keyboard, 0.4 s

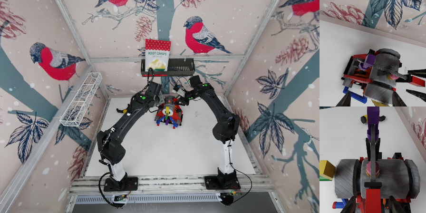R 102 654 594, -73 66 17, 23 1 97, 39. L -23 592 563, 20 67 72, 94 -34 6, 49. Camera 897, -2 77 64, 100 2 0

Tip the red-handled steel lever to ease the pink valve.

L> a1 f6 s42 k2 q18 l21 z11
